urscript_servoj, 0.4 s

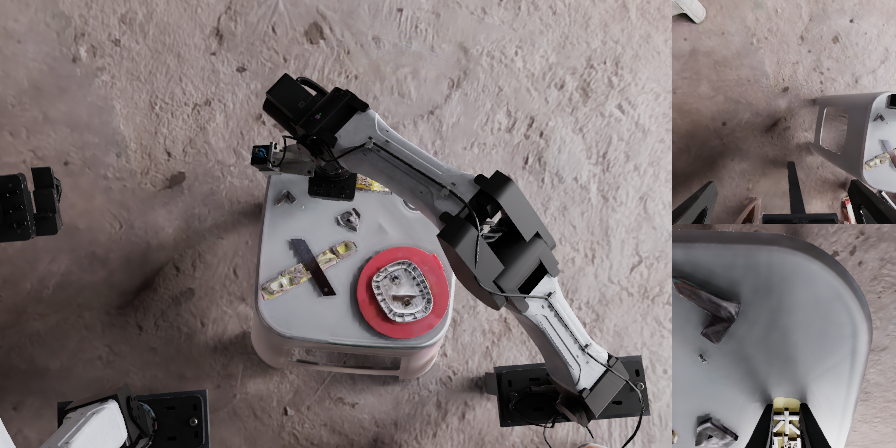R joints 43 137 111 -64 0 -37, 335 0 13, -1 -1 -100, 98 -19 -1, 20. L joints 13 77 97 -85 6 12, 270 354 311, 44 1 -90, 0 -100 -1, 95. Camera 60 21 1065, 19 -2 -98, -8 -100 0
servoj([0.7463, 2.3944, 1.9317, -1.1251, 0.0002, -0.6382]) # right
rq_move(201) # right
servoj([0.2205, 1.3398, 1.6897, -1.4778, 0.0969, 0.2035]) # left
rq_move(0) # left

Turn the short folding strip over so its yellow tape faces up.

servoj([0.7468, 2.3609, 2.1897, -1.4159, -0.0009, -0.6395]) # right
rq_move(212) # right
servoj([0.1853, 1.1380, 1.3976, -1.3007, 0.3313, 0.2972]) # left
rq_move(14) # left
